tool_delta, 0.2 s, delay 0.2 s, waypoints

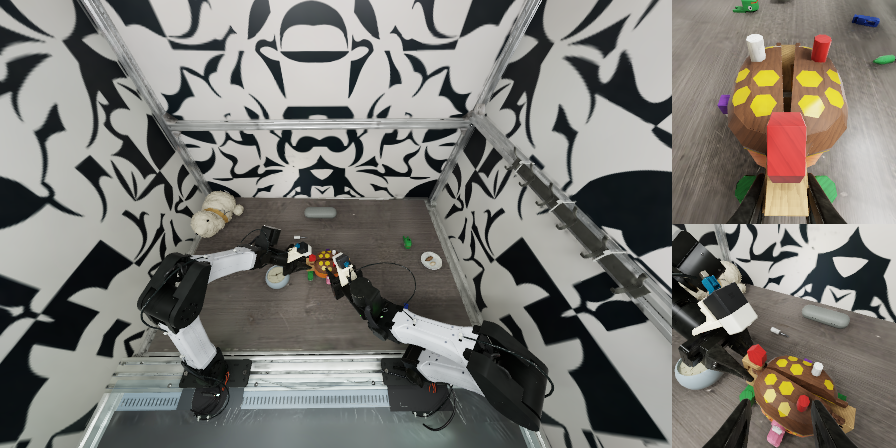R -1 641 328, -51 27 82, 85 0 53, 44. L -103 730 390, 83 55 9, 8 3 -100, 26. Camera 801, 0 78 63, 100 -1 0

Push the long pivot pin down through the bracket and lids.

R500500500500500500501 L506506501468508516474
